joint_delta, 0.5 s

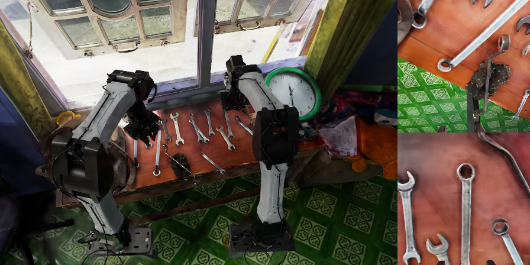R joints 9 123 107 -61 0 2, 465 -161 95, 22 4 -98, 12 -99 -1, 32. L joints -13 103 94 -88 9 -59, 288 135 159, -16 -12 -98, 72 -69 -3, 23. Camera -99 -10 848, 52 -2 -86, -3 -100 1

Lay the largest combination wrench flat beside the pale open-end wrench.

R498523477526503507501 L516478536460497521501
